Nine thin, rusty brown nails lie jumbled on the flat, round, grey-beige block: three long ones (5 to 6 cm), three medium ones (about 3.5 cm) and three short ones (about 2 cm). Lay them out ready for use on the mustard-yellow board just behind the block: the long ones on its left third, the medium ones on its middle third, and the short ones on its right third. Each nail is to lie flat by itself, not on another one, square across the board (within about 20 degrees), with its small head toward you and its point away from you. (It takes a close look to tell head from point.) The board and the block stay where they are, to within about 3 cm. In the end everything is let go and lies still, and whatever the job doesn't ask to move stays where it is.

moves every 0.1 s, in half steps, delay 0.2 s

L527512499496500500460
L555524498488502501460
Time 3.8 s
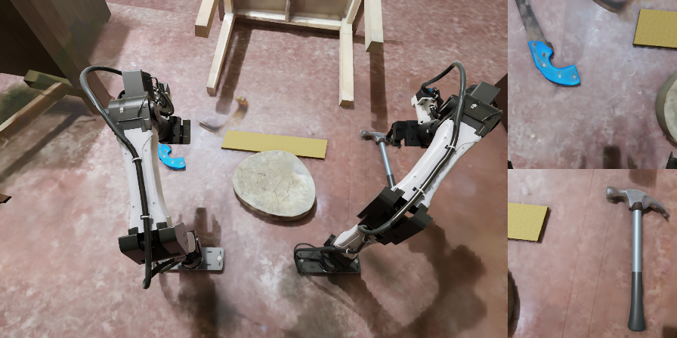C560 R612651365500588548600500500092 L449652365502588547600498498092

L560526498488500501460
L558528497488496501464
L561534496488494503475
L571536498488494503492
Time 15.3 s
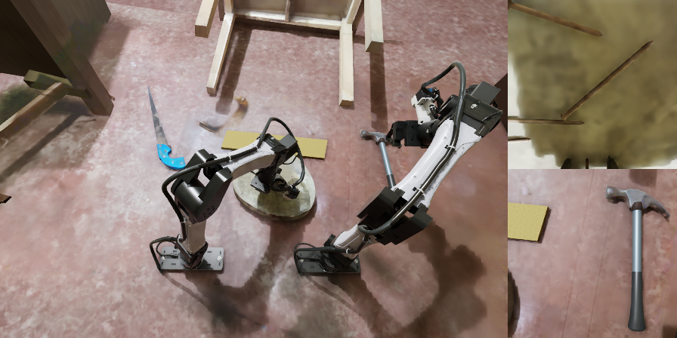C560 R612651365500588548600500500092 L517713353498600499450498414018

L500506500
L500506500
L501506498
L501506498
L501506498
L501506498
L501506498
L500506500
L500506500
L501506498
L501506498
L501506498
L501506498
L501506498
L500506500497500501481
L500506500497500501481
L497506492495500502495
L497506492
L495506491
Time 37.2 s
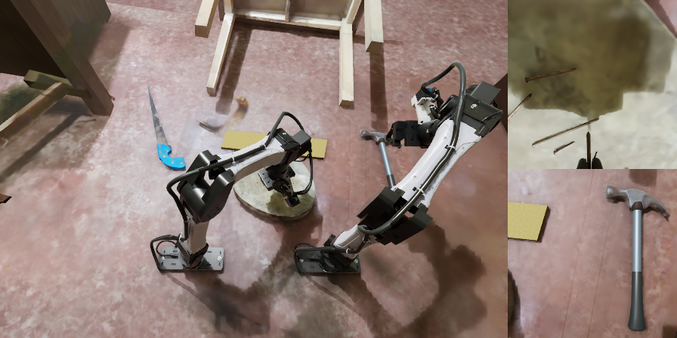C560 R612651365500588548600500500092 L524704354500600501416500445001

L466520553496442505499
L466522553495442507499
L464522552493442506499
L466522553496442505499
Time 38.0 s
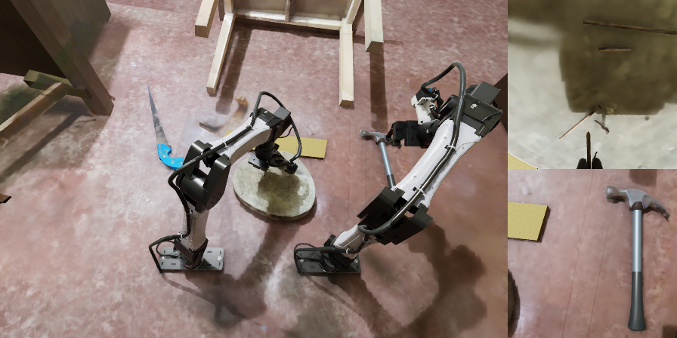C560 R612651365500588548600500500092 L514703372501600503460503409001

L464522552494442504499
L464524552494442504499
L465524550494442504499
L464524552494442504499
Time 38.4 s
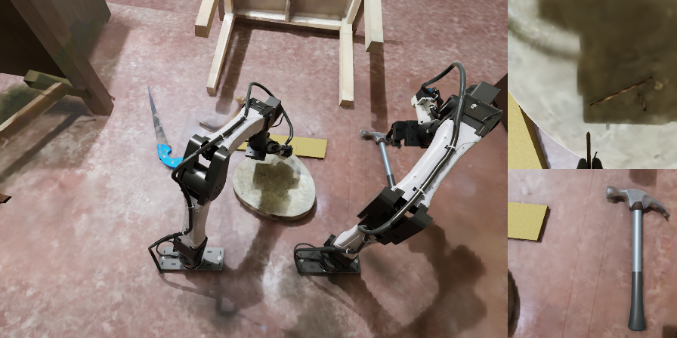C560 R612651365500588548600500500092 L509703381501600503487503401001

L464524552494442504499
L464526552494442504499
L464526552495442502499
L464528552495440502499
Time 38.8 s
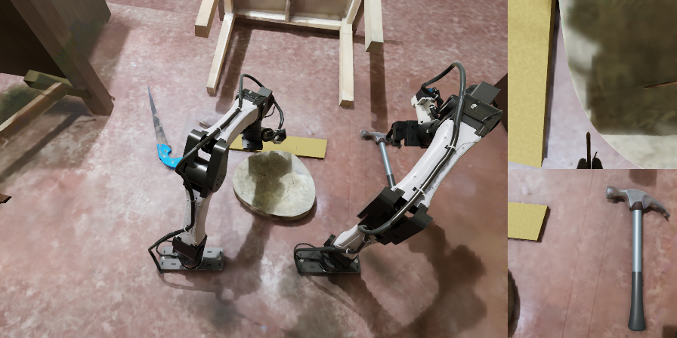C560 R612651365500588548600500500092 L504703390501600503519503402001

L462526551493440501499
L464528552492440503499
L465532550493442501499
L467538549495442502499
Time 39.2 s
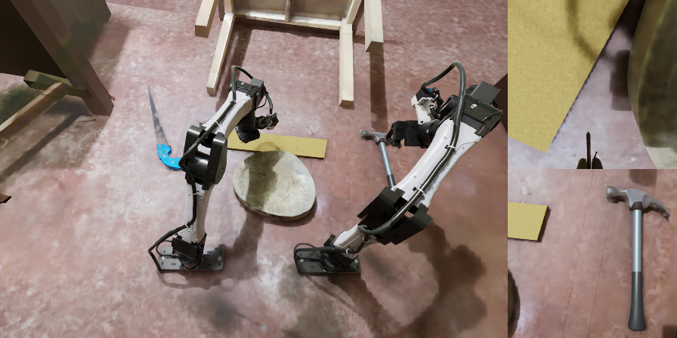C560 R612651365500588548600500500092 L499703399501600503546503411001

L469546541493440501499
L471552535493440501499
L476560524491440500499
L479562519491440500499
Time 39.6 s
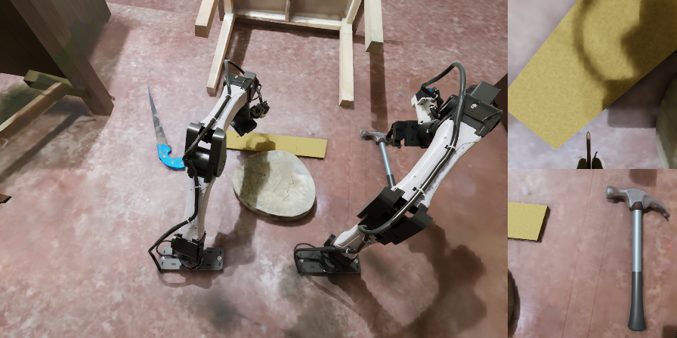C560 R612651365500588548600500500092 L496705406501600504567503425001

L484564512493440501499
L488564512493440501499
L488566501490438502499
L485574494488440503499
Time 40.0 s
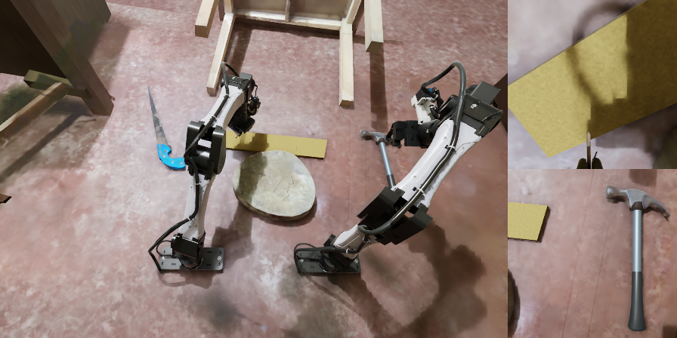C560 R612651365500588548600500500092 L495709409501600505585502447001

L484568491488454503499
L482566486485458504499
L483564488488458503499
L483566488488458503499
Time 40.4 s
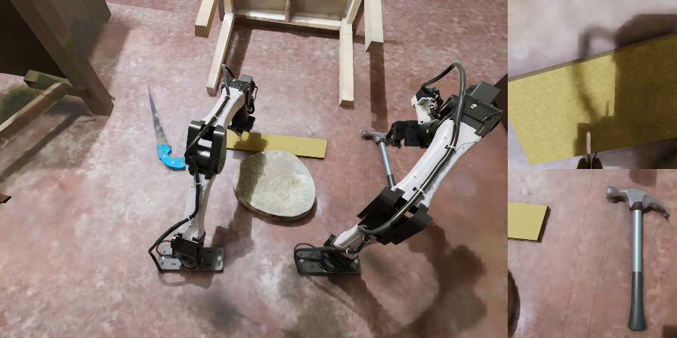C560 R612651365500588548600500500092 L495712409502600505595500468001

L482566486485464504499
L482564486487470505499
L484564486487476505499
L483560484487484505499
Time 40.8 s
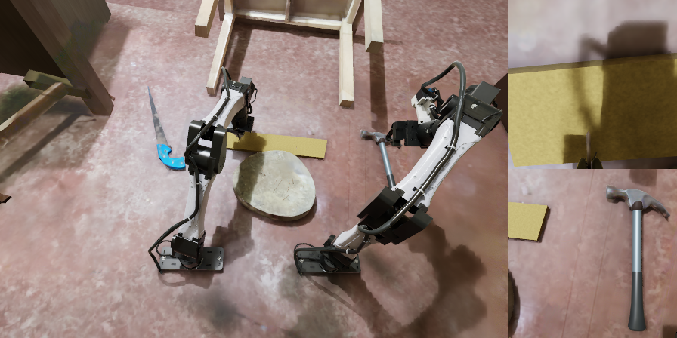C560 R612651365500588548600500500092 L495715410502600506599499484001

L484554486487490505499
L482550486487494505499
L484548486489494506499
L484548486489496506499
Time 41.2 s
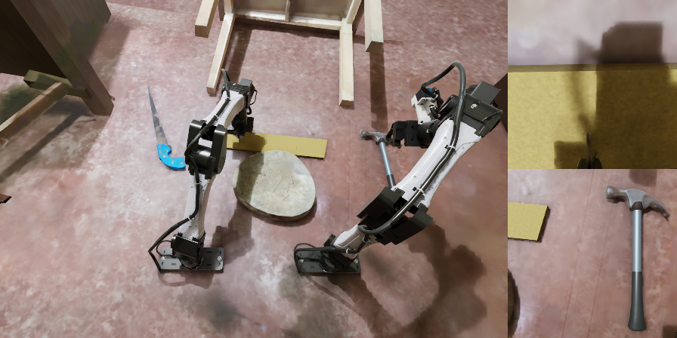C560 R612651365500588548600500500092 L495716409502600505599499489001

L484548486488496508499
L485540489489498506499
L488526493493498506499
L491510496
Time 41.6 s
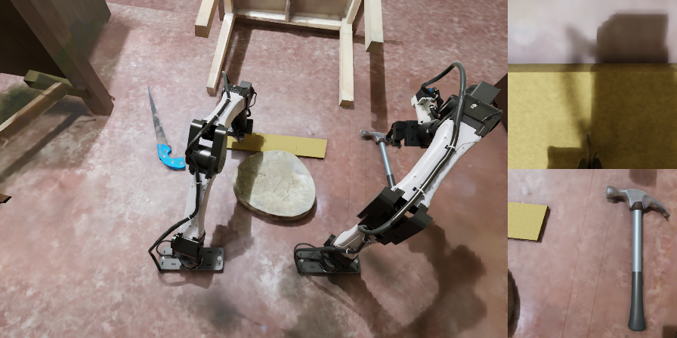C560 R612651365500588548600500500092 L494721408501600501600499491001

L495500498
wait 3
L496500498
hold
hold
L498500499499500502516
L498500499499500502516
L497500501502500501512
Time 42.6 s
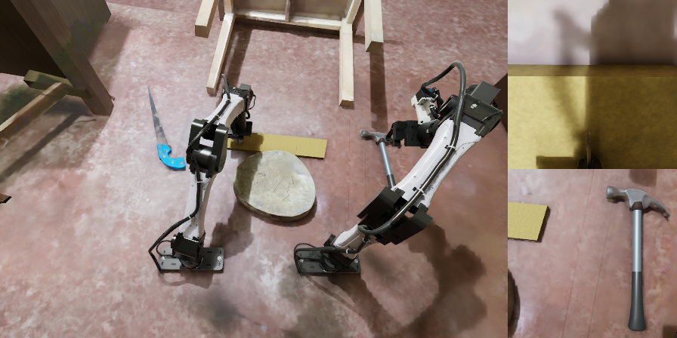C560 R612651365500588548600500500092 L494722408501600500600499491005

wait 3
L500488500500498500500
L501476503500496500500
L503458503501490498500
L509438510505488498500
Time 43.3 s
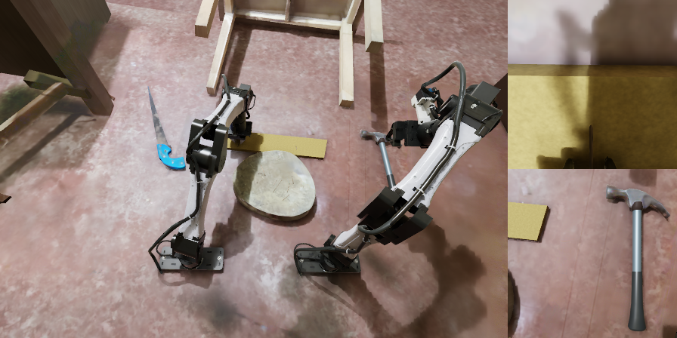C560 R612651365500588548600500500092 L493722407499600498600501492016

L526414505511484496500
L540400489511480494500
L552406471513480495500
L569404463518484493500
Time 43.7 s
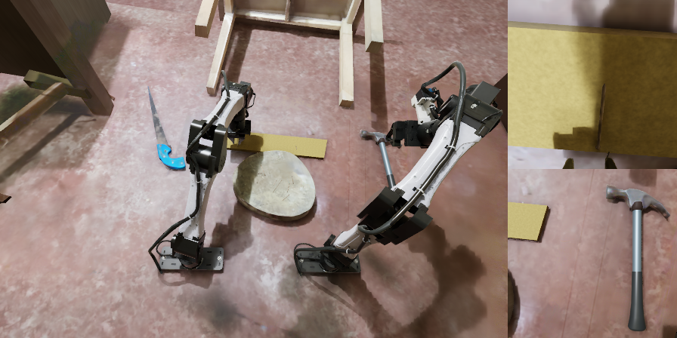C560 R612651365500588548600500500092 L492716402496600491600504502016

L574406452519486491500
L570428441512486492509
L563450436510484493509
L563462436508484492505
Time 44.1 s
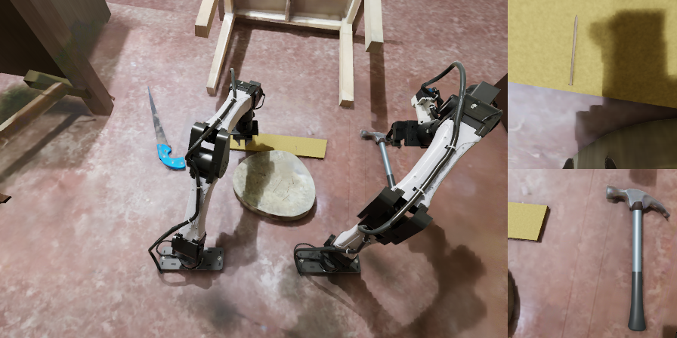C560 R612651365500588548600500500092 L500707394496600494600504507020

L566468435508482492500
L568470436510480491500
L555470454510484491500
L551476459509482491500
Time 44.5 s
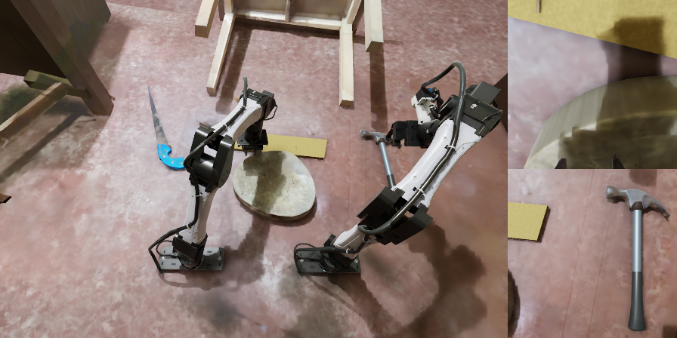C560 R612651365500588548600500500092 L507707382495600493599506515025

L547482462509480491500
L542480470509484491500
L543482473509484489500
L540484478509484489500
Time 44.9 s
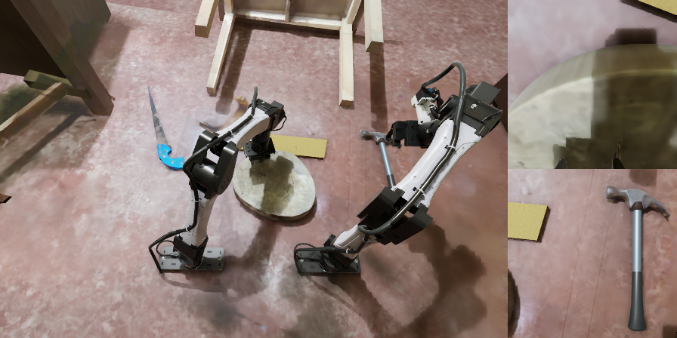C560 R612651365500588548600500500092 L511709374493599492597508523025

L535482480509488489500
L534484487509490489500
L532486492507492488500
L529486493507494490500
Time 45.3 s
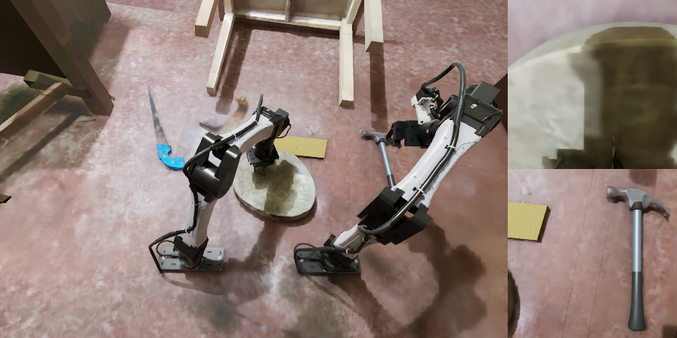C560 R612651365500588548600500500092 L513712371494600494595508530025

L529492493506498492500
L529498493504502491500
L529500493504504491500
L529504493502504490500
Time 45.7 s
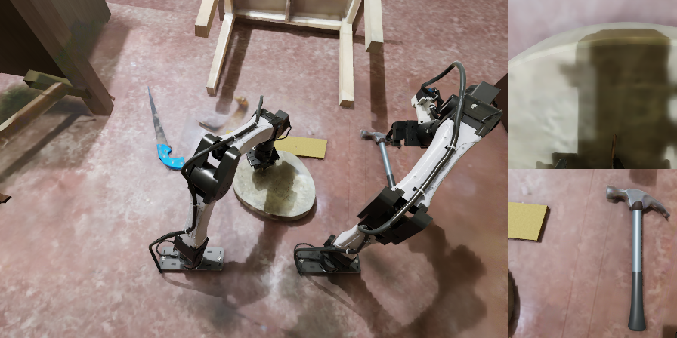C560 R612651365500588548600500500092 L514712371494600496594507534025

L527508492501504492500
L527512492501504492500
L527512492499504493500
L527512492499504493500
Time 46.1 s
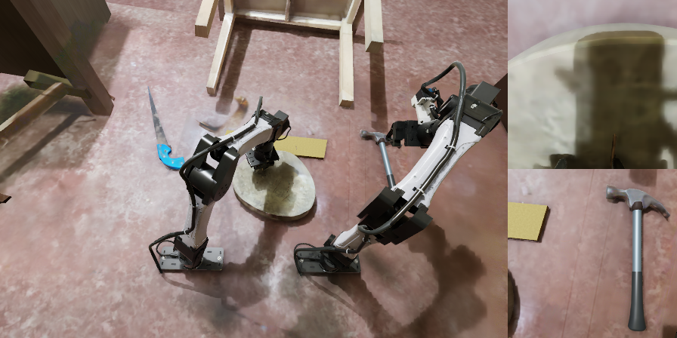C560 R612651365500588548600500500092 L514712371496600497594505534025

L527512492498504495500
L527512492498504495500
L527512494498504495500
L527512492498504495500
L529512493498504495500
L529512493498504495500
L529512493498504495500
L527512492498504495500
L527512492498504495500
L529512493498504495500
L527512492498504495500
L529502493498504495500
L529492493498504495500
L528476495499504493500
L531458498499504493500
L532460501501506492500
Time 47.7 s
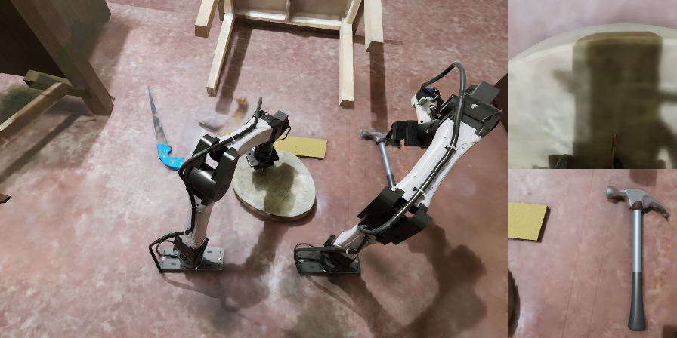C560 R612651365500588548600500500092 L513712371496600497594505535025

L537468510506504487500
L534478506505504489500
L534478506505504489500
L534478506505504489500
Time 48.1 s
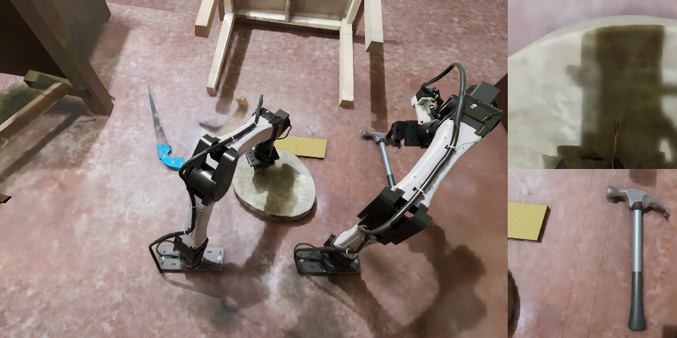C560 R612651365500588548600500500092 L513710370494600496594507534025

L534478506505504489500
L528484506504504491500
L516490503502502495500
L508494501
L504496502
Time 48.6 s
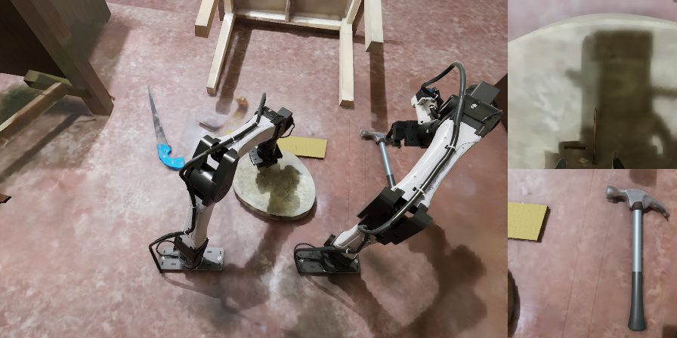C560 R612651365500588548600500500092 L517708371498600498594503533025

L504498502
hold
hold
hold
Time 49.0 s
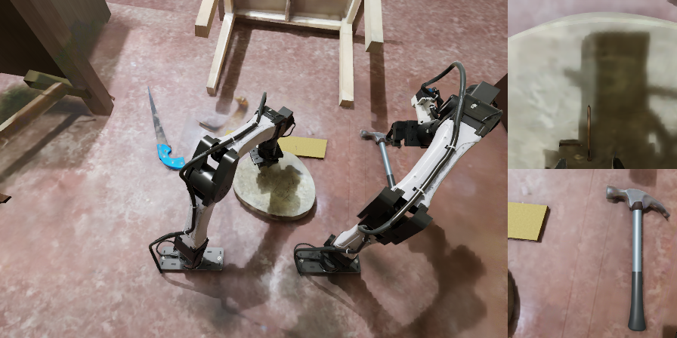C560 R612651365500588548600500500092 L517707371498600498595502533025

hold
L496510505
L492518508
L488522508
L488526503
L486532498
L484534493494500504500
L482534492493500506500
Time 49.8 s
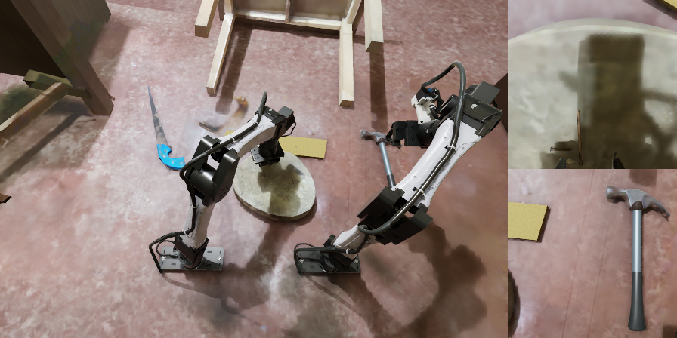C560 R612651365500588548600500500092 L519708373500600500595500533025

L483532490493500506500
L484530491494500504500
L483530490494500504500
L483530490493500506500
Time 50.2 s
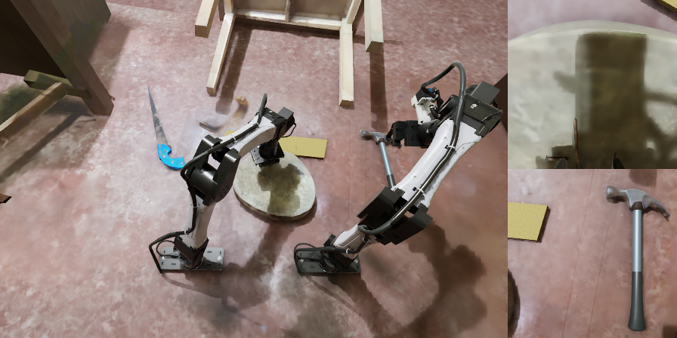C560 R612651365500588548600500500092 L519710373500600500595500533025

L483528490494500504500
L482530492494500504500
L483528490493500506500
L483524490493502506500
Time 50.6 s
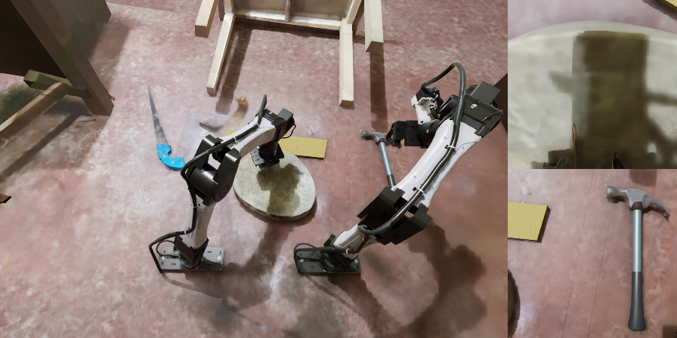C560 R612651365500588548600500500092 L519711372500600500595500533025

L482522492494500504500
L482520492494500504500
L483520490494502504500
L482520492494500504500
L485516495
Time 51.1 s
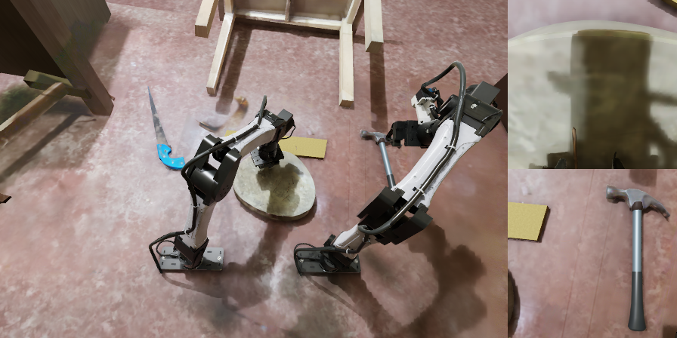C560 R612651365500588548600500500092 L518712372500600499595501532025

L489510500
L492508499
L492508499
L492508499
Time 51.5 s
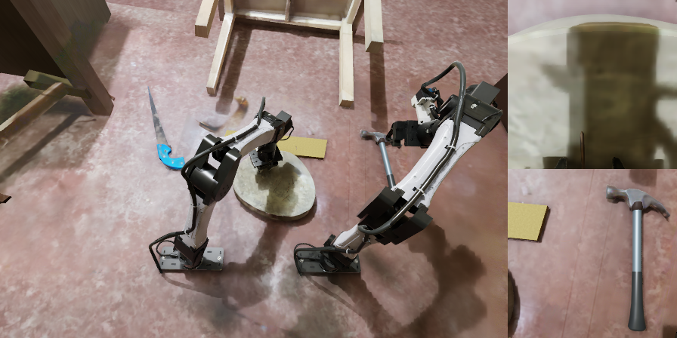C560 R612651365500588548600500500092 L518713371500600497595501532025

L492508499
L493508497
L493508497
L492508499
L492508499
L493508497
L493508497
L492508499500500504475
L492508499500500504475
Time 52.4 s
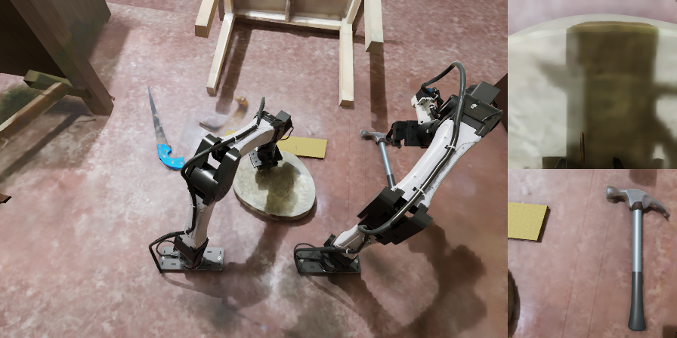C560 R612651365500588548600500500092 L518713371501600497595500532025

L492502499499500506491
L492502499
L492502499
L495502502
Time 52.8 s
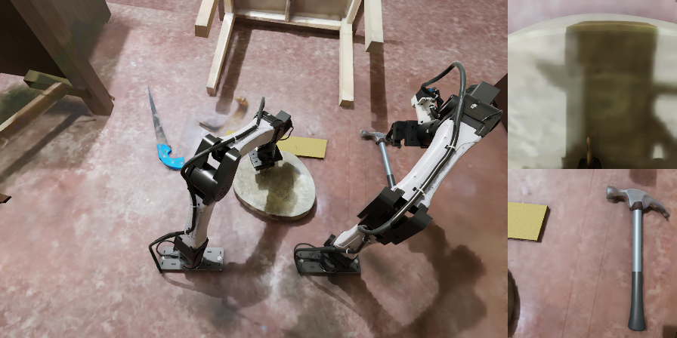C560 R612651365500588548600500500092 L518713371501600497595500532001

L495488502
L495474502
L495456502
L502436514506500501499
L510442522510500498499
L510458522512500497499
L505472518510500498499
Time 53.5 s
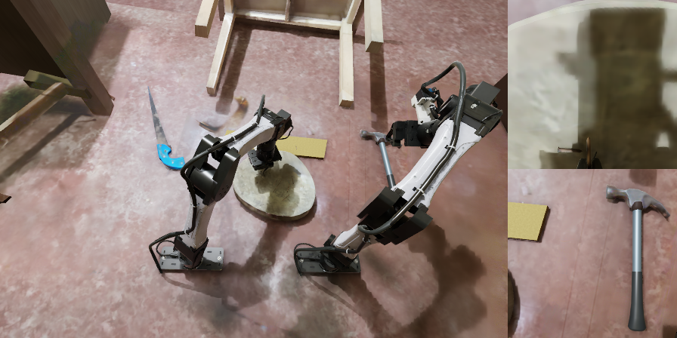C560 R612651365500588548600500500092 L516708369498600493595504532001

L504474515509500500499
L504474515509500500499
L504474515510500498499
L504480515508500497499
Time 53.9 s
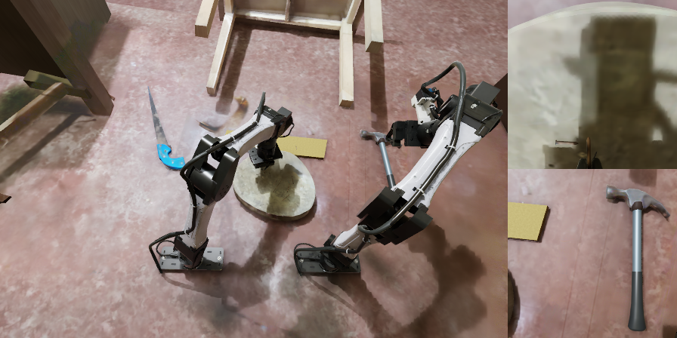C560 R612651365500588548600500500092 L517707370498600494595503532001

L503484508
L502486505
L501490503
L499492502
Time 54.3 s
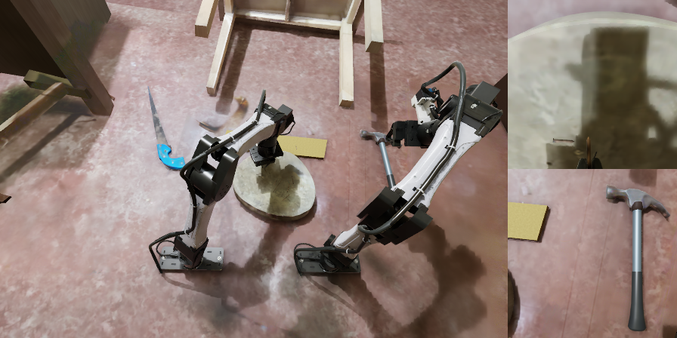C560 R612651365500588548600500500092 L517706371499600497595502532001

L500492500
L500492500
L500494500
L500494500
L500496500
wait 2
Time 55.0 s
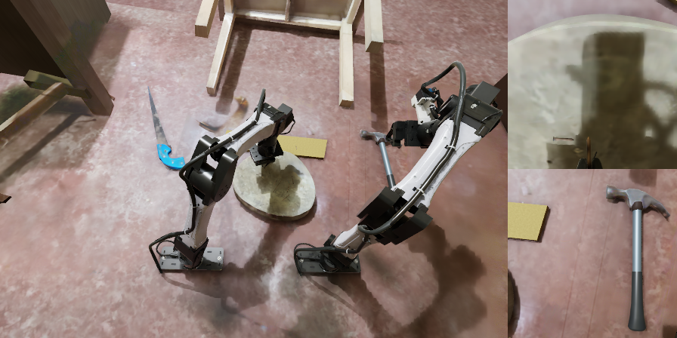C560 R612651365500588548600500500092 L517705372500600497595501532001

hold
L488500527502508501499
L476502555502514501499
L473506562504516502499
L469524565500520504499
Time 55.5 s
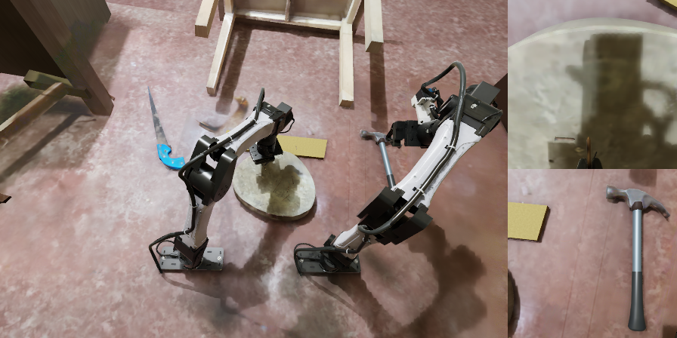C560 R612651365500588548600500500092 L516702375501600500595499531001

L469536565495522507499
L468538573495524507499
L476536555495520507499
L477534553497520507499
